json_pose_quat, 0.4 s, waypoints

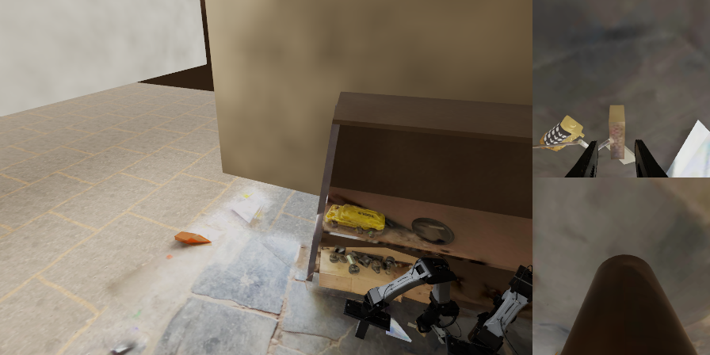R 211 -333 77, -1 1 -100, -76 -64 0, 17. L 138 -70 38, 0 1 -100, -80 60 1, 34. Camera -866 368 1417, 78 35 -53, 41 -91 0
{"right": {"position": [0.211, -0.333, 0.077], "rotation": [0.003, -0.907, 0.422, 0.006], "gripper": 0.017}, "left": {"position": [0.138, -0.070, 0.038], "rotation": [0.004, -0.449, 0.893, 0.006], "gripper": 0.034}}

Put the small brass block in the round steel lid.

{"right": {"rotation": [0.003, -0.907, 0.421, 0.006], "gripper": 0.016}, "left": {"position": [0.138, -0.068, 0.021], "rotation": [0.005, -0.450, 0.893, 0.010], "gripper": 0.033}}
